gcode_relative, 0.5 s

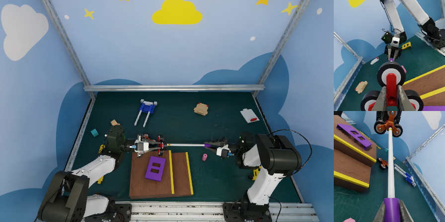R 281 -155 111, 19 98 -5, 74 -11 67, 20. L 231 83 208, 4 -100 -7, -86 -1 -50, 14. Camera -126 36 892, 63 1 -78, 0 -100 -1

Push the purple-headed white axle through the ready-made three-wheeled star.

T1 G91 G1 X-0.2 Y-0.2 Z0.1 A0.0 B0.0 C0.0 S0.0
T2 G91 G1 X0.5 Y-0.8 Z-1.0 A-0.1 B0.3 C0.0 S0.0
